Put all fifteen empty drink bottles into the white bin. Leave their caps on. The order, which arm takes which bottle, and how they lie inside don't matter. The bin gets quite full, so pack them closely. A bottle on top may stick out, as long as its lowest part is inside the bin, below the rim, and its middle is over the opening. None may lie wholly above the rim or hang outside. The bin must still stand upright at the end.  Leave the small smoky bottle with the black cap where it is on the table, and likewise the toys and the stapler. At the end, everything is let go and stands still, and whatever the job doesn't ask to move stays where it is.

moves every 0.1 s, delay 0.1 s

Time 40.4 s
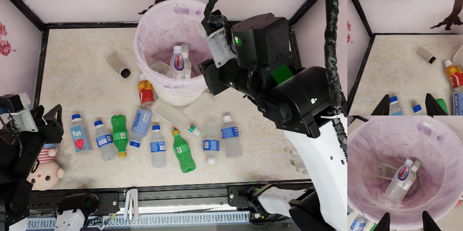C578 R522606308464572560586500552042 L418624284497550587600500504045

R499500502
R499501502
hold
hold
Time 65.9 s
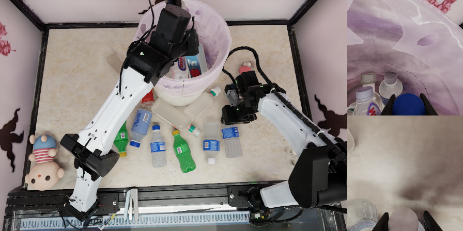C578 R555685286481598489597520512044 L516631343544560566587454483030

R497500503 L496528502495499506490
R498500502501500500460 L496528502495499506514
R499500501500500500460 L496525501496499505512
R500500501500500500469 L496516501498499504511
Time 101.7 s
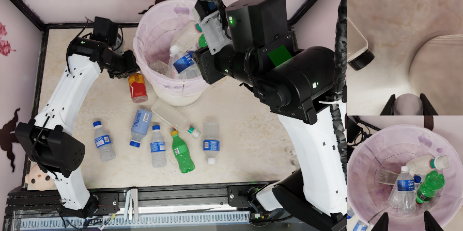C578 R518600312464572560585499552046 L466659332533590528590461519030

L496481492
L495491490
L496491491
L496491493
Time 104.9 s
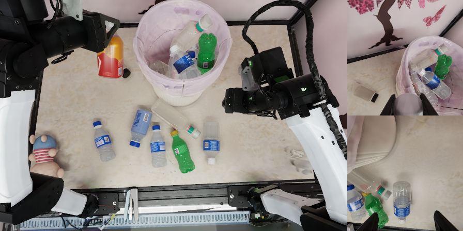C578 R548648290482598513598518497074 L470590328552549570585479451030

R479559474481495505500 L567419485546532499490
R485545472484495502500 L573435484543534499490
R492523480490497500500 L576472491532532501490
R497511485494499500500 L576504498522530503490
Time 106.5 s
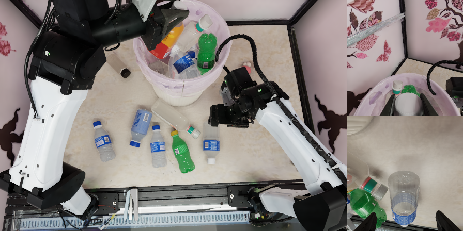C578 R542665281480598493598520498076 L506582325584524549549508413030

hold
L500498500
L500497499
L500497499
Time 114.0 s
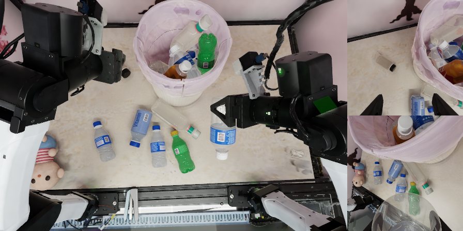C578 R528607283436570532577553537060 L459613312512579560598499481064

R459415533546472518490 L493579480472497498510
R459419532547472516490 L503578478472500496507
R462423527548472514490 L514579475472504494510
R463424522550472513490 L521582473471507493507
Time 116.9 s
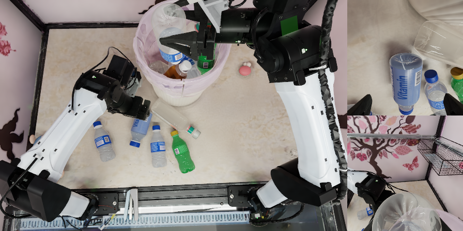C578 R495578311402516512511492599060 L470666291524597498594477475089

R481540516504488499490 L513527516503500487488
R479549517500488498490 L509536514502498492493
R480550515499488498490 L509539511502498496500
R483543510498489499490 L509533508502498498500
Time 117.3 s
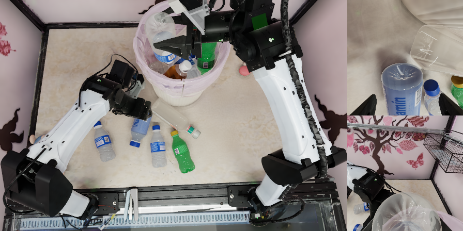C578 R489594318402519502500493600060 L472677292531595497592470475077

R486537506498490500490 L509527504502499499500
R489530503497492500490 L506517501501499500500
R490527502496494500490 L505511497499500500500
R493519501497496499490 L503506499
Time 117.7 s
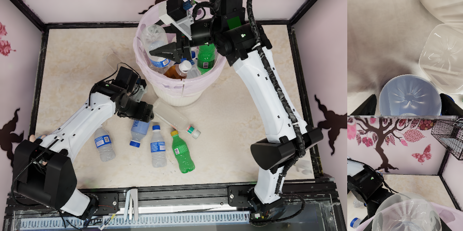C578 R485607322402520494493497600060 L473684291530595496592470475077

R495513501497498499490 L502504500
R497507499 L502503501
R498502497 L502502501
R499500496 L502502501
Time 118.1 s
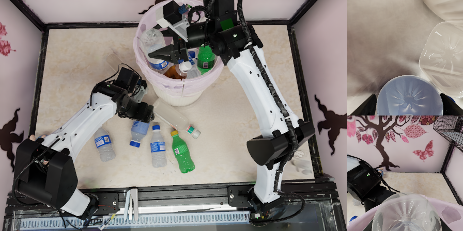C578 R484610323403521493492499600060 L472685291530595495592470475077

R499500496 L502502501
R499500496 L502502501
R499500496498499500514 L501501501500499500460
R499500496498499500512 L501501500500499500460
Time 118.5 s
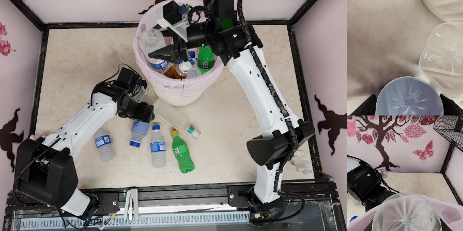C578 R484610323403521492492499600060 L473685291530595495592470476061

R500500497498499500511 L500500500500500500460
R500501498 L500500500500500500460
L500500500500500500460
hold
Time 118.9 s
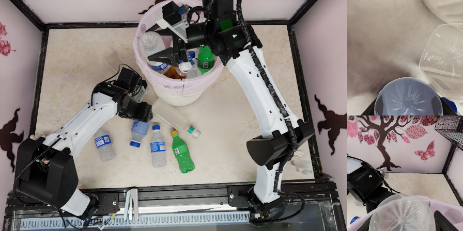C578 R484610322403521491491499600071 L473685291530595495592470476060

R501500501500501499500 L499499498
R501499502500502499500 L498499495498500501490
R503494505500506498500 L495493488496501502490
R504489508501510497500 L491487482493501503490
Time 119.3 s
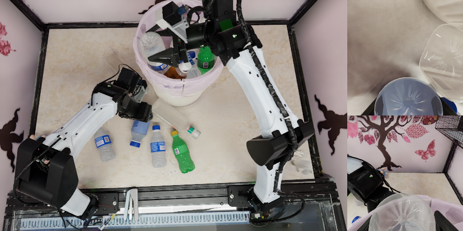C578 R484610322403521491491501600071 L473685291530595495592470476060

R512470510502520494500 L487466475492501504490
R519449509504528492500 L482445470491501504490
R531440504501538489500 L483424474496501502490
R539438499497545486500 L486411481502501500490
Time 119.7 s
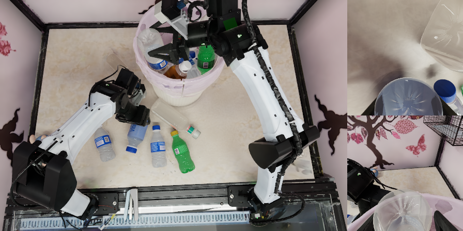C578 R487604325405529510511502599071 L470677284527595486593471479060

R546460495490549484500 L490423492507500498490
R550487496484550482500 L493441500509500497490
R557513496480551480500 L493466500506500498490
R562528495479551478500 L494480500503500499490
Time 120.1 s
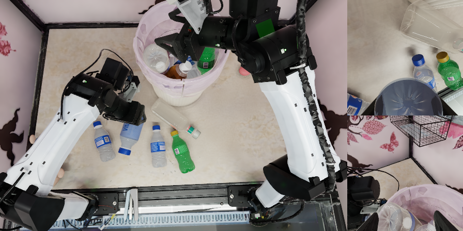C578 R497592320418542540546504589071 L470659283530595493592470477060

R567528489482549478500 L494485499
R570519482487546478500 L495485501503500499490
R553502481495532485500 L495485502504500499490
R535489484501520491500 L496485502504500499490
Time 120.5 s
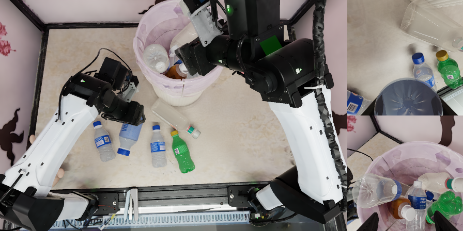C578 R513601315453567557580504560071 L469658283529595492592470477060

R521487492504511496500 L497486502504500499490
R514490498504508498500 L498489501503501499490
R511492501504506499500 L499494500
R510491501504505499500
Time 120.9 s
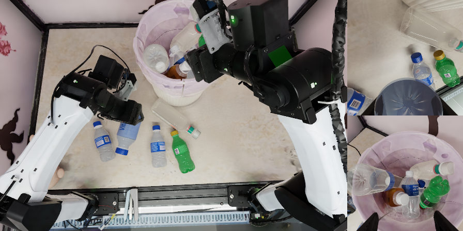C578 R516600313459569560583502556071 L469655283531595496592469476060

R509490500504505500500
R509488500504504500500
R507489500504504500500
R505491501503502500500
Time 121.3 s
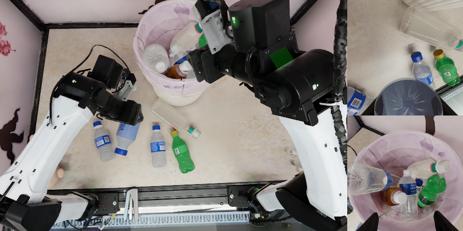C578 R518599312461568562585500553071 L469654283531595495592469475060

R502495502
R500497502
R500497501
R499497501
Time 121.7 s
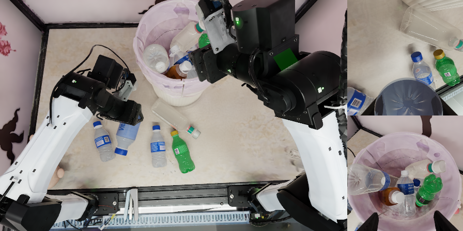C578 R518598312462568563585499552071 L469654283531595495592469475060

R499497501
R499498501
hold
R499503501
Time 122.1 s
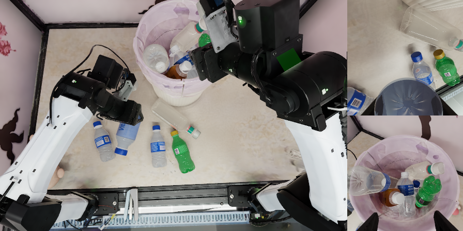C578 R518597312461567564585499552071 L469654283531595495592469475060

R499503501
R499503501
R499503501
R488500496498502506500 L489499518508497505490
R477497491496505512500 L479496535515493510490
R455496475493504519500 L468481559526490513490
R441496461491502522500 L462467575534488514490
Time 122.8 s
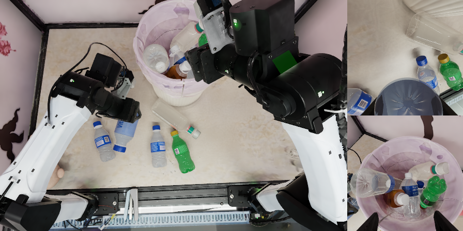C578 R514596311458566563586506551071 L465654288526596503594475476060

R436501450489501522500 L466450580539489512490
R439500447488502522500 L472441579541490511490
R448514452487505517494 L480431572542493509490
R454529459485507512494 L484423567542494507490
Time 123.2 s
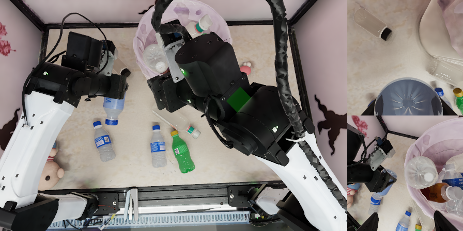C578 R493600293445565552581527552070 L456640309515591539598493480060

R463551468485510504495 L489415560542495505490
R469563475485511500500 L493406556543495504490
R478571480487513497500 L503401548543497502490
R483575484489514495500 L510398542543499500490
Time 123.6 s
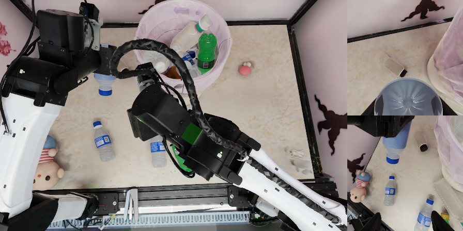C578 R480617279446573543583536543064 L454617326509571570598505483060

R491580488491516494500 L520398533542501498490
R497583491492517494500 L528399527541503497490
R511586497494520493495 L540405521539506495490
R521585501495522492495 L547410518538507493490
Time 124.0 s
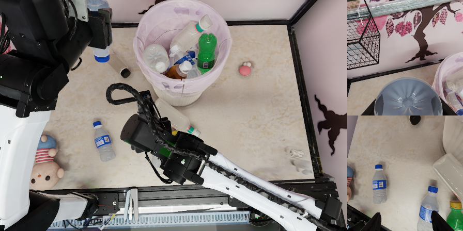C578 R479646272460583539591532526062 L461585335513535593598510483060

R527571500496517490500 L561434516531510493490
R529557497496510489500 L572453515526513493490
R519534498498505492500 L578486515516513495490
R512519500500503495500 L578511516509513497490
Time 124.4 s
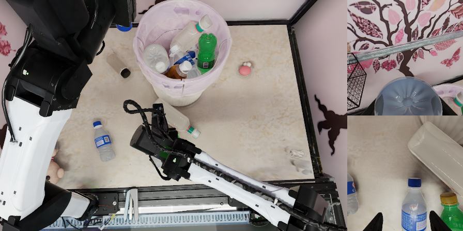C578 R487665270473588538596524513060 L482573339527513595595510472060

R506509503501503497500 L561522513503509499490
R507509502501502497500 L545522509501506500490
R508510501500502496500 L523505504503503498490
R509510501500502495500 L511489501506501497490
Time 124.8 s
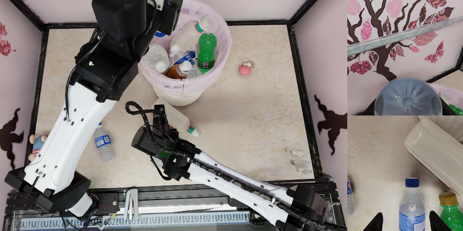C578 R487665271473588539596524513060 L500586343535519592592511462060

R508508501500502496500 L504481500507500496490
R506507500500501496500 L503482501507500496490
R505506499499501497500 L503482501506500496490
R504504499 L503482500506500496490
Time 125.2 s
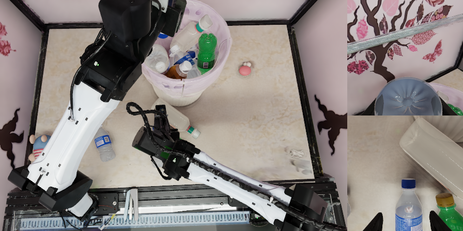C578 R488667271475588540597522511060 L500585343536518592592511462060

R503502499 L503485500506500497490
R502501499 L502492502504500498490
L500497502
L500502502
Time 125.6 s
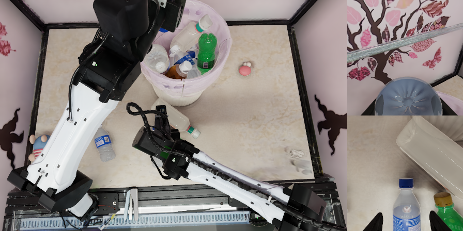C578 R489667271476589540597521511060 L500581343536511592592510463060

L500504501
L500505501
L500505501
L500505501
L500505501
L500505501
L501505501
L500505501
L500504501
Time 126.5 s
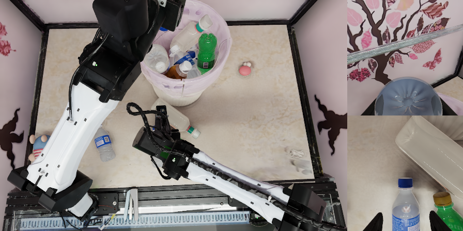C578 R489668271477589540597521511060 L500581343536511593592510463060

L500503500
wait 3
R493501504501499502500 L506505501499501500490
R487503509502498505500 L513510502499502500490
R483513515503498505500 L525523503498504501490
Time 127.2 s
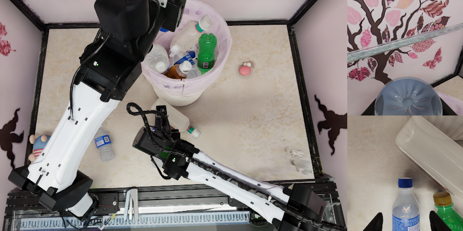C578 R488668271476588540597522511060 L501582344536513592592510463060

R481524519503498505500 L535533503496505502490
R483532520502498503500 L539539501495506503490
R485535520501498502500 L537541501495505503490
R487528517500498502500 L530537500495504503490
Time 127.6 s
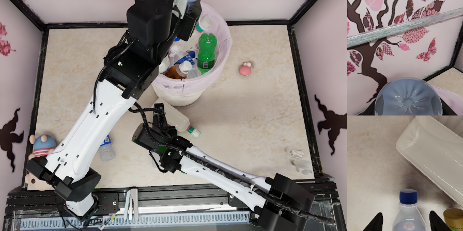C578 R485676276476588541597522510060 L511595344540520589590512457060

R490523513500499501500 L525533499495503503490
R494516507500499500500 L519526499496502502490
R496511504499498500500 L515523498497502502490
R496506503 L510515498
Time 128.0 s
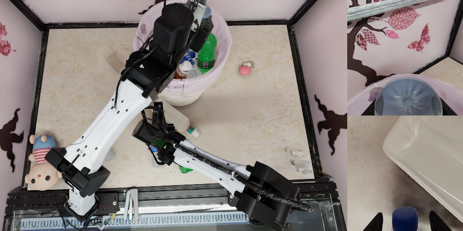C578 R485684279478589540598520509060 L519608344542528586587513453060

R496503502 L507509499
R495502502500498501485 L505502500
R495502501500498501485 L505499500
R495502501500498501492 L504499500
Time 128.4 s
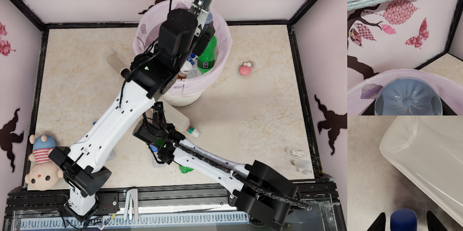C578 R485685279478589540598520509049 L520610344542529586587513452060

R495502501 L504499500
R496501501 L504499500
R496500501 L504499500
R497499501500499501460 L504499500500501499514
